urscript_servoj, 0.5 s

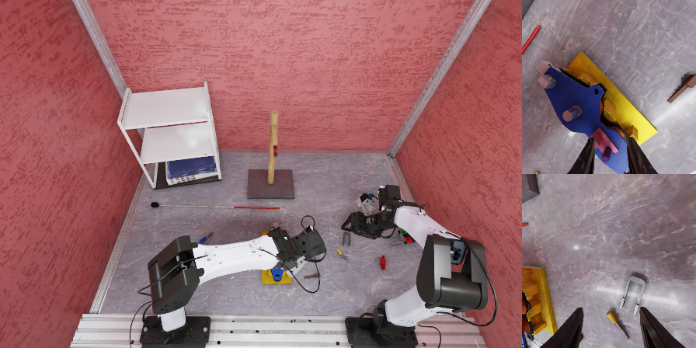R joints -7 91 53 -41 -27 2, 308 -269 71, 24 42 -88, -7 -89 -45, 55. L joints -68 102 77 -50 -20 -19, 195 -27 112, 40 -9 -91, -67 -70 -23, 30. Camera -116 57 901, 63 0 -77, 1 -100 1
servoj([-0.1278, 1.5849, 0.9322, -0.7137, -0.4713, 0.0408]) # right
rq_move(101) # right
servoj([-1.1939, 1.7757, 1.3418, -0.8805, -0.3527, -0.3362]) # left
rq_move(172) # left

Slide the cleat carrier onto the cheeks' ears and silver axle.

servoj([-0.2699, 1.7086, 1.1810, -0.9174, -0.2652, -0.2399]) # right
rq_move(97) # right
servoj([-1.2361, 1.7620, 1.2866, -0.7127, -0.4268, -0.0252]) # left
rq_move(171) # left
